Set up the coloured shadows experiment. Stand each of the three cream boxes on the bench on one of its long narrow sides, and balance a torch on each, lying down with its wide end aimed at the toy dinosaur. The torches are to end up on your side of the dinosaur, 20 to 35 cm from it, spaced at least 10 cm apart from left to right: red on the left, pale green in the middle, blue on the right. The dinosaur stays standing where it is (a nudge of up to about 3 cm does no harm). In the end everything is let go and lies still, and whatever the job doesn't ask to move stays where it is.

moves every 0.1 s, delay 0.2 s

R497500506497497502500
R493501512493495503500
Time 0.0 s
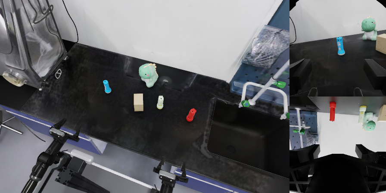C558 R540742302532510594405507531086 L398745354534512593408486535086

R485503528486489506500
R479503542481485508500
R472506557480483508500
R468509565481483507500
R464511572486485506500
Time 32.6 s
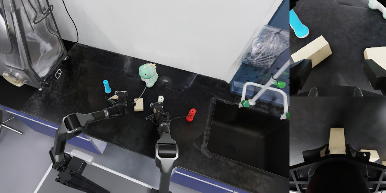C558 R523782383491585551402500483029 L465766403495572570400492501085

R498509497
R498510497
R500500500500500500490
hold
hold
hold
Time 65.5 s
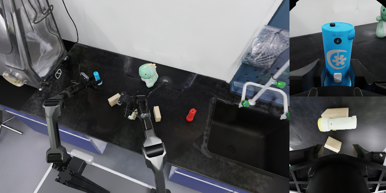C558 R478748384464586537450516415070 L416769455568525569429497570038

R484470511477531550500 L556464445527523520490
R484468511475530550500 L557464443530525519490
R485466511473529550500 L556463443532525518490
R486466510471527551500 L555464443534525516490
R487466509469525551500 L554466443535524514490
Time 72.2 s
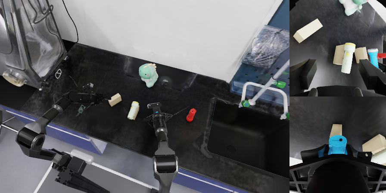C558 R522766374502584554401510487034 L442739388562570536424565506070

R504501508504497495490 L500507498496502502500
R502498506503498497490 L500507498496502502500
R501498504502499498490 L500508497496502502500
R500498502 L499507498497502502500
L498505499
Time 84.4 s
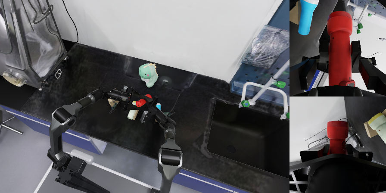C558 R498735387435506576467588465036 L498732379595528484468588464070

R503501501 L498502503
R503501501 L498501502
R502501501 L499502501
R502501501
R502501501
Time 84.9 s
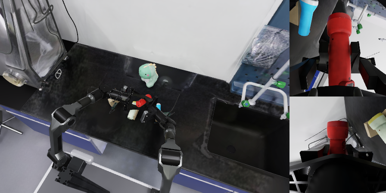C558 R498735387435506576467588465036 L497732379595528485468588464070

R502501500
hold
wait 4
L500500501500500500460
L501500501500500500460
L501500500500500500460
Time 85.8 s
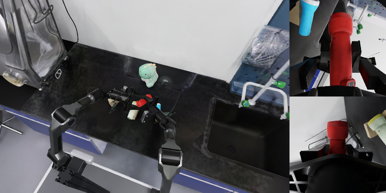C558 R498736387436507576467588465036 L497733379595528484468588464056

L501501500500500501464
R501498501 L501502500500500501466
R501498501 L501502500500500501466
R501499500500500501535 L501502500500500501466
R501498500500500501535
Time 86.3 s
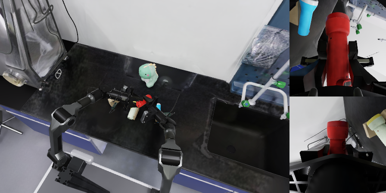C558 R498736387436507576468588464036 L497732379595528485468588464036

R507498495500500500529
R511498488500500500509
R521497475499502500500 L493503505507499503490
R527499463497504500500 L486508509513499506490
R534499454491515503516 L470517517527499514490
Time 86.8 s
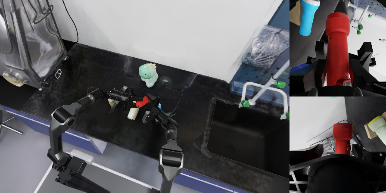C558 R502735385438506578466587465070 L497733379594529485467587464036

R538499450486526506516 L455523524538499520490
R545503447482536510508 L445528530546501525490
R552507446480542514500 L442530533549503528490
R557512446480544519500 L440532535548507530490
R557515447480543523500 L439533536548509532490
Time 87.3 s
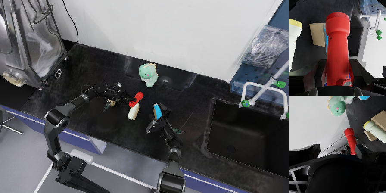C558 R520729363471515594445578471085 L481742387582557502443582508036

R554517451482540527500 L438532539547511534490
R550518454483538530500 L437531541546513535490
R546519460484535533500 L437530542544517537490
R543520464484533535500 L436529543543519538490
R541518471486532535500 L446528539536518534490
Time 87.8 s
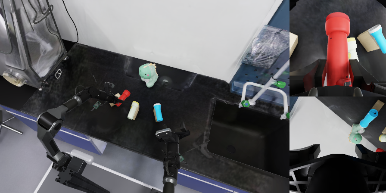C558 R544728340521533592410544505085 L457755397555579527426532558036

R539515475487530535500 L455527535531516529490
R530514483489523527500 L472521528522511518490
R521514490490516520500 L485517522516506510490
R513515497491507510500 L493510518511503505490
R509516501492502503500 L495505516509502503490
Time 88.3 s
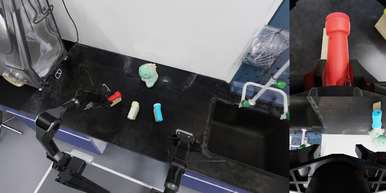C558 R556729329534555576409499541085 L442766404536584540437490577036

R507516504492499498500 L496502515509501503490
R507516505492498496500 L496501515509501503490
R507516505492498496500 L496501515508500502490
R507516505492498496500 L497501515508500502490
R506512504493498496500 L497500513507500502490
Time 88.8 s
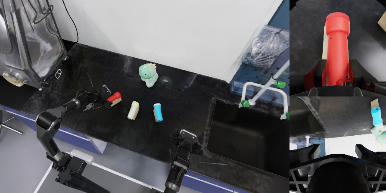C558 R557729328533558575411493545085 L441768404536584541438489577036

R504506502496499497500 L498499510506500501490
R501502501 L499498506504500500490
L500498504
L500498502
hold
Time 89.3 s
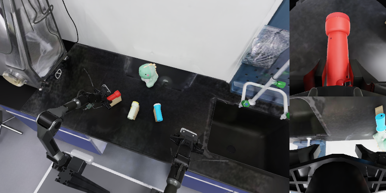C558 R559733329535561571410500544085 L440768407534582546438483577036

hold
hold
L500502500
L500505500
L500505500
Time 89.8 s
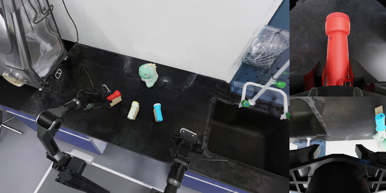C558 R559733329534561571410499544085 L440768408535582546439482577036

L500507499
L500508498
L500507498
L500508498
L500508498
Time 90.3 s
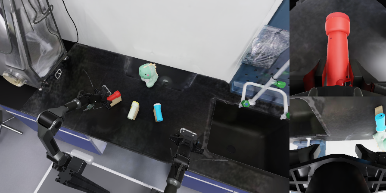C558 R559733329534561571410499544085 L440770408534581547439481577036

L500507498
L500509498
L500511497
L500500500500500500490
L500500500
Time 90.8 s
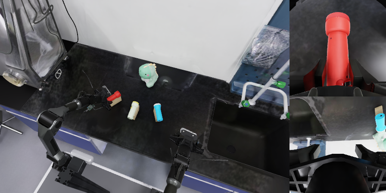C558 R559733329534561571410499544085 L440771408535580549439480577036

hold
hold
L500501499499500500536
L500501499499500500536
L500500499499500500529
L500500498499500500509
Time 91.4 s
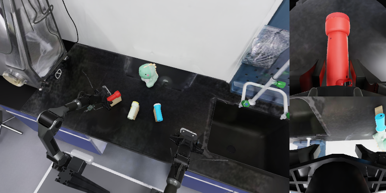C558 R559733329534561571410499544085 L440771408535580549439480577061

L498492495
L496485493
L490468486
L484453481501499499500
L469450474501492496517
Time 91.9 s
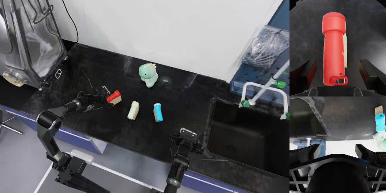C558 R559733329534561571410499544085 L440769407535581547439482577070

L456455468501486494517
L442465463501477490508
L434471461502471486500
L433471466506467483500
L436468471509466481500
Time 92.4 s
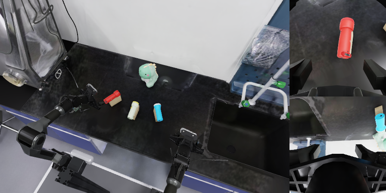C558 R559733329534561571410499544085 L424748396532575557424485563085

L453472484509472484500
L468478495508479488500
L485490502504489493500
L494499505502495497500
L499504506
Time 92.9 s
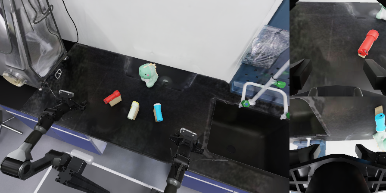C558 R559733329534561571410499544085 L402735385521562575404500527085

L500506506
L501506506
L501505506
L501505505
L501505504
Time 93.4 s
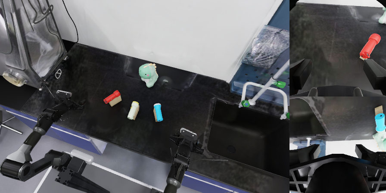C558 R559733329534561571410499544085 L401734386520560577403502524085

L501505502
L500503501
hold
hold
hold
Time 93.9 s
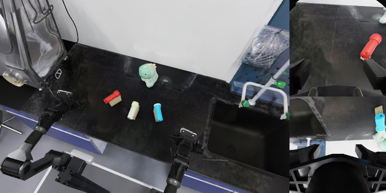C558 R559733329534561571410499544085 L401735387520561577403501524085

hold
hold
hold
hold
hold
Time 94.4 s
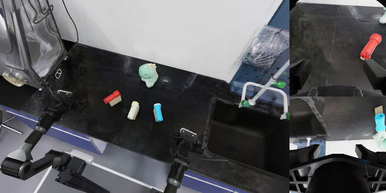C558 R559733329534561571410499544085 L401735387520561577403501524085

hold
hold
hold
hold
hold
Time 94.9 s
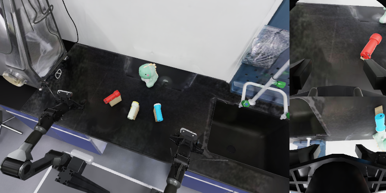C558 R559733329534561571410499544085 L401735387520561577403501524085

done
